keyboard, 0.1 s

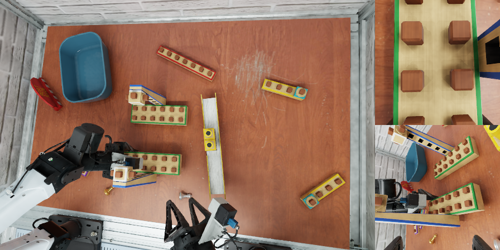R -97 497 -139, -48 45 75, 57 81 -11, 68. L -286 650 -53, 51 86 -6, -5 -4 -100, 63. Camera 696, -16 98 10, 99 17 0

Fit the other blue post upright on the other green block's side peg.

R> d4 f2 w1 k1 e1 j2 L> f3 x41
